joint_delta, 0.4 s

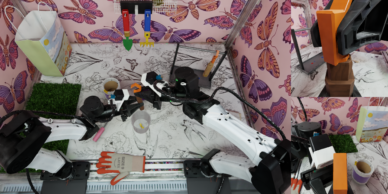R joints 35 69 47 3 -43 -15, 233 -6 278, 19 95 -23, 98 -18 3, 10. L joints -41 87 23 64 32 0, 234 -13 204, 31 -95 2, -95 -31 1, 26. Camera -93 -21 849, 47 -2 -88, -2 -100 2

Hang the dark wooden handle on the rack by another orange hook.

R453574590392330377490 L564560563498712519489
